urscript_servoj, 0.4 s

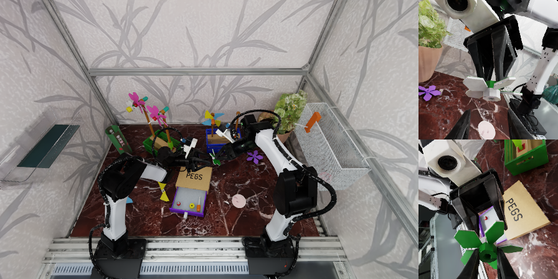R joints 12 98 88 -69 -54 -25, 306 -101 243, -6 81 -58, 64 -42 -65, 20. L joints -31 118 54 81 63 -37, 307 -56 214, -9 -99 13, -92 13 38, 40. Camera -134 -61 878, 65 0 -76, -1 -100 0
servoj([0.2134, 1.7142, 1.5315, -1.2066, -0.9461, -0.4290]) # right
rq_move(199) # right
servoj([-0.5413, 2.0620, 0.9441, 1.4159, 1.0940, -0.6513]) # left
rq_move(144) # left

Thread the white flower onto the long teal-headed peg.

rq_move(255) # right
servoj([-0.5691, 2.0896, 1.0108, 1.4395, 1.0935, -0.6641]) # left
rq_move(141) # left
